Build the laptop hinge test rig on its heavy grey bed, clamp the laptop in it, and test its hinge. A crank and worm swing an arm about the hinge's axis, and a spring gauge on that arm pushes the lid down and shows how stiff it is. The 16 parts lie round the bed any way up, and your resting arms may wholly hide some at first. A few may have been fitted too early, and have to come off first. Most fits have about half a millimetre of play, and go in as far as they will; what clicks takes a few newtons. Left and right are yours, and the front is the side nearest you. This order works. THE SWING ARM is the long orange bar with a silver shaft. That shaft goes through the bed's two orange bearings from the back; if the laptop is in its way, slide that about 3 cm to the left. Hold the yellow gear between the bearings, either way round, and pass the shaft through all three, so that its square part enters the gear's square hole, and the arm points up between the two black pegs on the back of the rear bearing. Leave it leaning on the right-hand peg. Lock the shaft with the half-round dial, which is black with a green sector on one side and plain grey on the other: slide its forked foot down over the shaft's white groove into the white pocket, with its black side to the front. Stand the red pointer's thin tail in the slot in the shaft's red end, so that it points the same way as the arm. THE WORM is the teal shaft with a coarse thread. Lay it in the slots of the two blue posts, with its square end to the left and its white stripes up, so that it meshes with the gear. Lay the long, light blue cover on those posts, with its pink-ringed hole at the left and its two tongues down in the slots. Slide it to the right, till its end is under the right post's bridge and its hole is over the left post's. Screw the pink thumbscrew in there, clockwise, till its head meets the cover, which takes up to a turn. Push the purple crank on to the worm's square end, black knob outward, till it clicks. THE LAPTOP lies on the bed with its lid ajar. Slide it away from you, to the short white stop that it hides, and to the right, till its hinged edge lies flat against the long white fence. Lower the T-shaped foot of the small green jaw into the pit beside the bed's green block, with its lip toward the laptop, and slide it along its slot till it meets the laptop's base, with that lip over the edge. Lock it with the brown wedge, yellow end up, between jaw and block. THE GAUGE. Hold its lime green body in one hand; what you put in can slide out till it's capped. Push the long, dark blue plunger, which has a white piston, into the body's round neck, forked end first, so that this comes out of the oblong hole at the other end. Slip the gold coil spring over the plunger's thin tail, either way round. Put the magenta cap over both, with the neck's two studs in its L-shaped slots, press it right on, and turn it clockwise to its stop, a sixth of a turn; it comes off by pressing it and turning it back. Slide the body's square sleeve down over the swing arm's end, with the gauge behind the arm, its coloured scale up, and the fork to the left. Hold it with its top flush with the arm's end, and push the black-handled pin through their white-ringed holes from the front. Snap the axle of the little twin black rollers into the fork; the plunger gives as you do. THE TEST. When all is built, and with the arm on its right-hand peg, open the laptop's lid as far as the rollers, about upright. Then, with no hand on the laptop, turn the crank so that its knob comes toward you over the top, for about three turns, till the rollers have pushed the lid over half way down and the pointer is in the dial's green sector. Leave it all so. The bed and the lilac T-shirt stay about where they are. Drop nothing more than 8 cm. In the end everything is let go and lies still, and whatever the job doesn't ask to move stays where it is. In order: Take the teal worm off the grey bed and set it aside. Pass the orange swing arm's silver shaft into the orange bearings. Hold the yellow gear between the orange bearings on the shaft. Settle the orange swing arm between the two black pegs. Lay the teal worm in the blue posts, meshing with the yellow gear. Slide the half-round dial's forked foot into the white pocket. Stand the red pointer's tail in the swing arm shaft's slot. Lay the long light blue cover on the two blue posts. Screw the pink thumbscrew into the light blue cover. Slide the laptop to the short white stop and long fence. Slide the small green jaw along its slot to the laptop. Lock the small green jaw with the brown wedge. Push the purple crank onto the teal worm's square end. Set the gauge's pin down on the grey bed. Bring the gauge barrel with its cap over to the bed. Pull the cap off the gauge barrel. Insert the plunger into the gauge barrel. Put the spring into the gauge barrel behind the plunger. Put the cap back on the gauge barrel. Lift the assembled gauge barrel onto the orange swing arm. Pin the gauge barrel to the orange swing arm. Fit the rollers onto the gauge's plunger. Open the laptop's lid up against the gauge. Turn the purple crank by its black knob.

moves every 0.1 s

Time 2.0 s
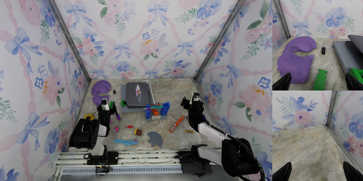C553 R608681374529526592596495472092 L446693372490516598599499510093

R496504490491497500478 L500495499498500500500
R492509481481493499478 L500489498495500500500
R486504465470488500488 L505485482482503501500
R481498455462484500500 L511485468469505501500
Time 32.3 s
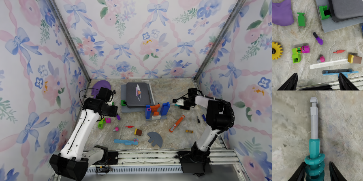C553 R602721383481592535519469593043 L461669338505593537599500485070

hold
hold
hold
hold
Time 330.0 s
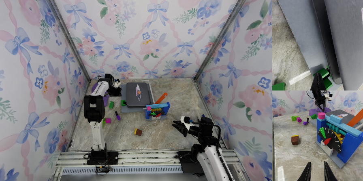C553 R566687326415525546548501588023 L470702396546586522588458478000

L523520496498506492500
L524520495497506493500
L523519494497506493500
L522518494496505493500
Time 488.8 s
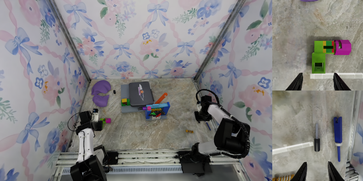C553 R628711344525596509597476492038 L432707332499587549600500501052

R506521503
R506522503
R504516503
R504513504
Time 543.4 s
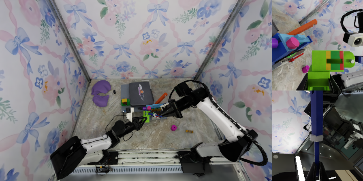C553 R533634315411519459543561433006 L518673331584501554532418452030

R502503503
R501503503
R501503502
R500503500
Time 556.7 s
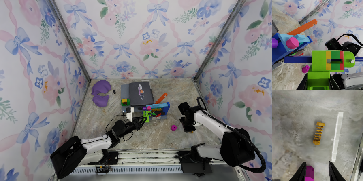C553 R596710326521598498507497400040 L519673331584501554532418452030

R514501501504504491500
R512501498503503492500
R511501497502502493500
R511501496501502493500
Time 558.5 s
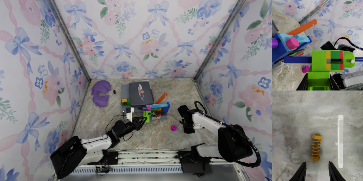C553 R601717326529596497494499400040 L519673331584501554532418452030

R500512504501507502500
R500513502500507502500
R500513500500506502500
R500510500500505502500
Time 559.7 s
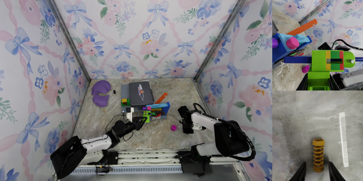C553 R602723327528596496485500401040 L519673331584501554532418452030

R497503498498502502500
R497501500
hold
hold
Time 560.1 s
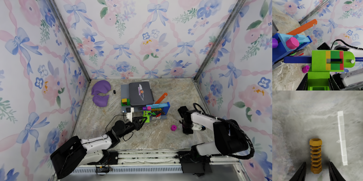C553 R601723326527596494484499401040 L519673331584501554532418452030

R499499502
hold
R500499502
hold
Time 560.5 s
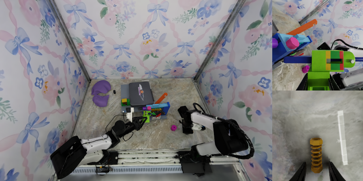C553 R601723327527596494483499401040 L519673331584501554532418452030

hold
hold
hold
R500500500500499500466
R500500499500499500466
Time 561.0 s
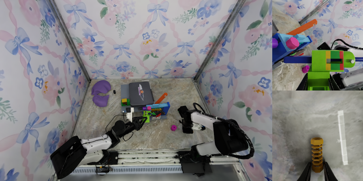C553 R601723327527596495483499401020 L519673331584501554532418452030

R500500499500499500484
R501500499500499500491
R501500500500500500491
R500500499500500500491
R500500499
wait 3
R501497499 L498509500501502508490
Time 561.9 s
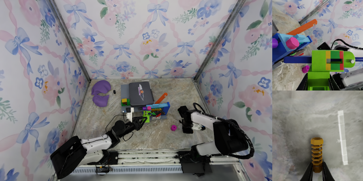C553 R601723327527596495483499401017 L519674331584501554532419452030

R501495498 L497518501502504517490
R501491498 L495526500504509528490
R501489498 L494530499505514535490
R501488498 L494532498504517536490
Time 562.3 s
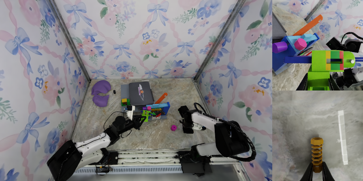C553 R601722326526596495483500401017 L517676334584517551547431445030

R500487499 L493536495501520536490
R498486499498498500490 L493538491497520531490
R497485498498496501490 L493537490495519526490
R494485497498493502490 L494534487494518521490
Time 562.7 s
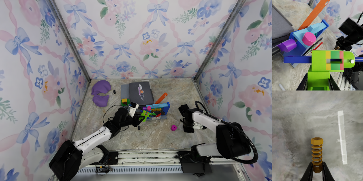C553 R601718327526596495484499401017 L515683336583539540556446437030

R492485496498491503490 L494529487493517517490
R488484495497488504490 L495522488494516513490
R484484495497485505490 L495519490494516510490
R474479492496475508490 L495517490493516508490
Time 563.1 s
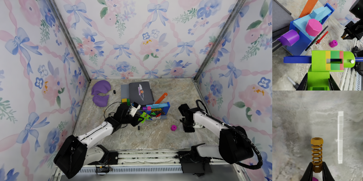C553 R598714326523597497496498400017 L514689337581551530555452431030

R466475489494466511490 L495517490492515507490
R456469488494456513490 L496514488492514506490
R451467486494451515490 L497512487492513504490
R448466484494447516490 L497510487492511503490
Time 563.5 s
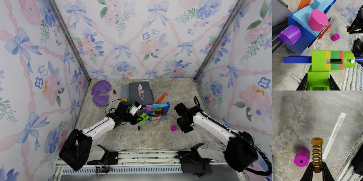C553 R584705324511599502539498408017 L513692338580556521551454427030

R447465483494447516490 L497509488492509502490
R446464483495446517490 L498506487492507501490
R445463483495446517490 L499504487492505500490
R444463483496446518490 L499502487492504500490
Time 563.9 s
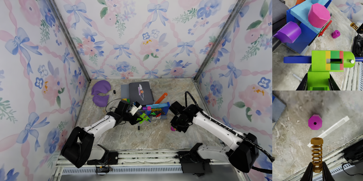C553 R568693319494600501580506441017 L512694338580558517549455425030

R442463483497445518490 L499502488492504500490
R441463482498445519490 L499502488492503500490
R439462482499446520490 L499503488492503499490
R441463484500450520490 L499503489493502500490
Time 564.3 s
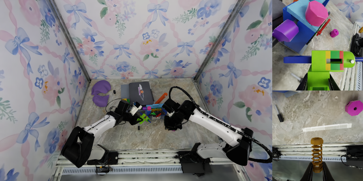C553 R550681315479597493597520489017 L513694337580558514547453426030

R443465486501453520490 L499502492495502500490
R453475492501463517490 L499502494496501500490
R460483497501472514490 L499501497
R473493502500483509490
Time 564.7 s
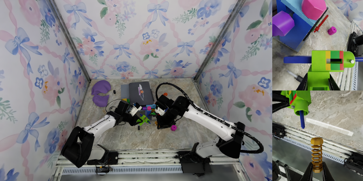C553 R538675314470594485592533522017 L512694335581558511546449427030

R481498505500490507490
R487499504499494505490
R489497502500496505490
R489495502500497505490
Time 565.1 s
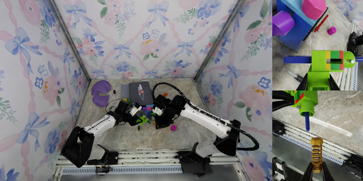C553 R536676314471594483590533527017 L512694335581558511546449427030

R490495501500498505490
R490495502500498505490
R490495501500498505490
R491495502500499505490
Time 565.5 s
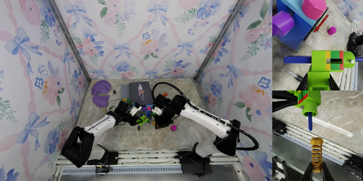C553 R535675314469593482590535528017 L512694335581558511546449427030

R493497502500499504490
R495498502
R497499501
hold
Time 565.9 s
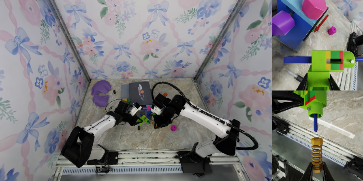C553 R534674314467592481588538528017 L512694335581558511546449427030

hold
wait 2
R500501500498499499490
R500501500496498498490
R500503499493497497490
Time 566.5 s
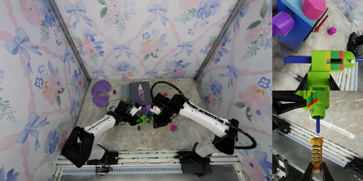C553 R533674315467592480588538529017 L512694335581558511546449427030

R502504497489496496490
R503504495487495495490
R503504494485494495490
R504503492485494496490
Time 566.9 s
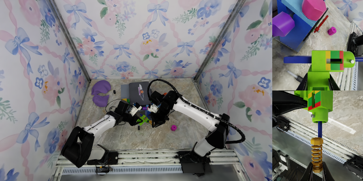C553 R531675316470591470587539529017 L512694335581558511546449427030

R505502491486495496490
R506500490489496497490
R506499490491497497490
R507499491493498497490
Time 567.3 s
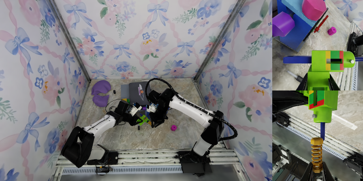C553 R530676316472588462587540530017 L512694335581558511546449427030

R507500492494499497490
R507501493495500497490
R507501494495501497490
R506501495496501497490
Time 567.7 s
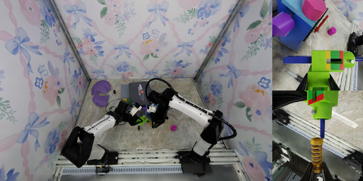C553 R531675315473587460587540529017 L512694335581558511546449427030

R505501496497500498490
R503502497
R502502498
hold
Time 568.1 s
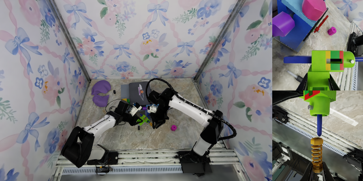C553 R532675314474587458587539528017 L512694335581558511546449427030

hold
hold
hold
hold
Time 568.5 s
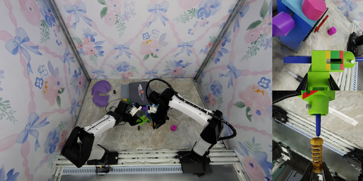C553 R532676314475587457588539528017 L512694335581558511546449427030

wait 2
R500501500
R502503500
R501503500
hold
R498498502
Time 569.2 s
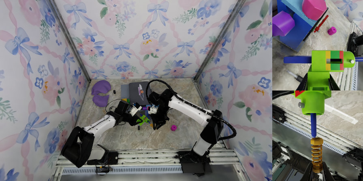C553 R533677313476587456588538528017 L512694335581558511546449427030

R498497502
R499497502
R499497501
R499497501
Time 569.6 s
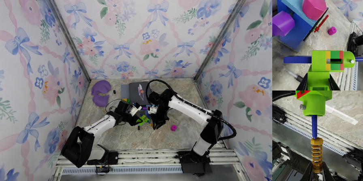C553 R533678314476587457588539528017 L512694335581558511546449427030

R500497501
R500497500
R500497500
R500498500
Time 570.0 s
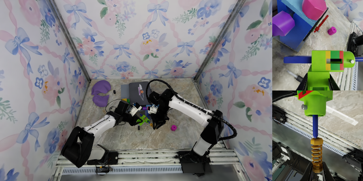C553 R533677314475587457588539528017 L512694335581558511546449427030

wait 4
R498500502
R497501504
R495502506
R494504508
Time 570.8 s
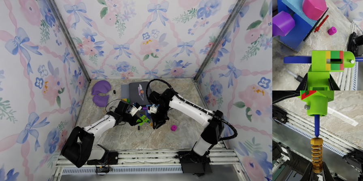C553 R532676314474587458587540529017 L512694335581558511546449427030

R494506509
R494509510
R494510510
R494510510
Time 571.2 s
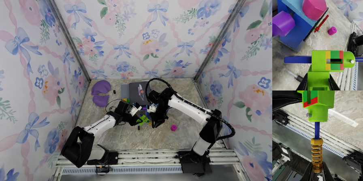C553 R531677316474587458587540528017 L512694335581558511546449427030

R494510510
R493510510
R494510510
R493510510
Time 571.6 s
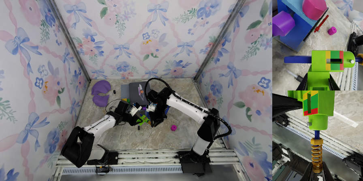C553 R530678318474587458587540528017 L512694335581558511546449427030

R493510510
R494510510
R494510511
R493510511
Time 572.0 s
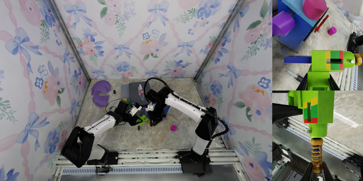C553 R529680320474587458587540528017 L512694335581558511546449427030

R493510510
R493510511
R493510511
R493510511
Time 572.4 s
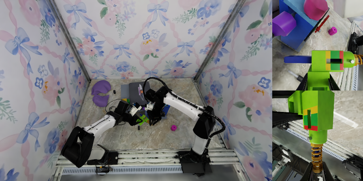C553 R528681321474587457587540528017 L512694336580558512547450428030

R493510512
R493511512 L501499499
R493511512
R494510510 L501499499
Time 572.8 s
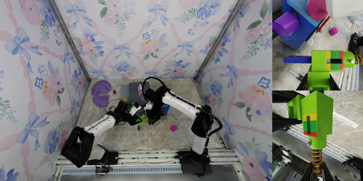C553 R527682323474587457587540528017 L512694336580559512548450428030

R495508508 L501499499
R496507506 L502499499
R497507506 L501499499
R497506505
R497506505
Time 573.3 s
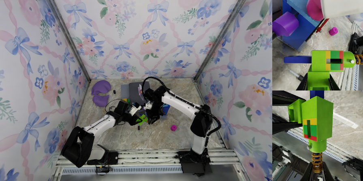C553 R526683324474587457587540528017 L512694336580559512548450428030

R497506504
R499504502
R500502501
hold
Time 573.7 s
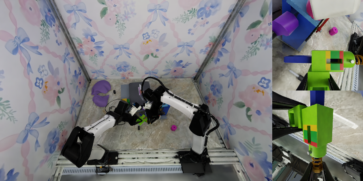C553 R525684325474587457587540528017 L512694336580558512547450428030

hold
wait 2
R501501500500500499514
R501501500500500499510
R501501500500500499507
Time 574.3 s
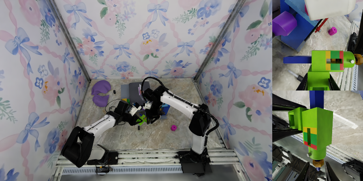C553 R525684325474587457587540528027 L512694336581558511547449428030

hold
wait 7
R501497500
R503494501
R503492502
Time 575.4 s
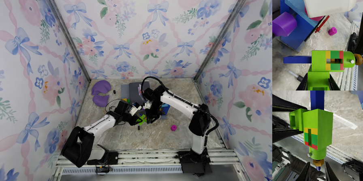C553 R525683326474587458587540529027 L512694336581558511547449428030

R505491503
R505491504502500502500
R505492504504500504500
R504494503506500506500
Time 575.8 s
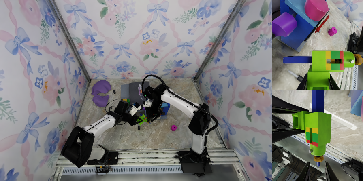C553 R525682327473587459587540529027 L512694336581558511547449428030

R502493502509500508500
R501491503512500511500
R498489505515500513500
R516491506522503512534
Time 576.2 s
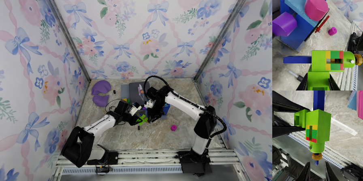C553 R527682327467588466584544532034 L512694336581558511547449428030

R533494508529507510534
R557494510531514502519
R568490517532519497500
R574494520529523491500
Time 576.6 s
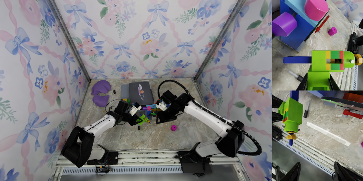C553 R546680326464593494587536532061 L512694336581558511547449428030

R579500518525526486500
R577513514518527483500
R575522512513528482500
R555542510502521482500
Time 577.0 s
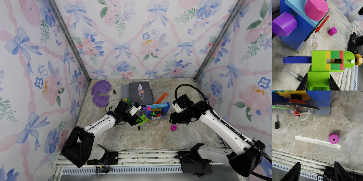C553 R569685328481597515598518512061 L512694336581558511547449428030

R536555510493514483500
R517555510490508487500
R508549509490505490500
R504533508495503494500
